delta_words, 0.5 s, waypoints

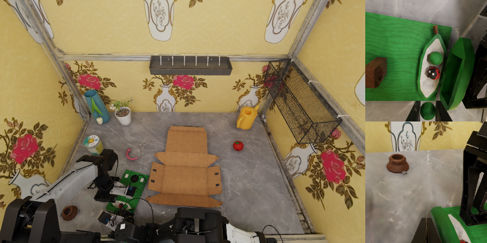R -293 800 186, -82 30 48, 45 -17 87, 0. L -285 785 246, 8 98 -16, -13 -15 -98, 16. Camera 845, 1 75 66, 100 -1 0

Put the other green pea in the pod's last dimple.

R right 0 tipaway 0 L down 11 near 6 tipnear 2 close 7
